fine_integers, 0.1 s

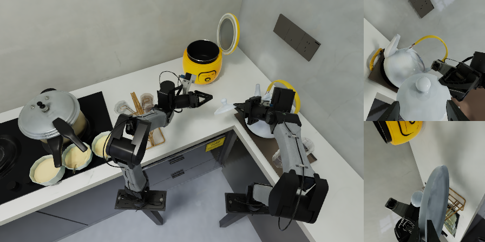R 330 -155 237, 59 66 -46, -57 -6 -82, 9. L 371 -41 234, 23 -97 -4, -55 -16 82, 56. Camera -177 40 900, 54 3 -84, 4 -100 -1
32951,-15475,23693,-17356,10995,-2092,888,37076,-4144,23393,16207,-3104,6417,5615

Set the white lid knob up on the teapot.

32966,-15477,23737,-17355,10986,-2102,0,37086,-4125,23366,16208,-3103,6416,5610
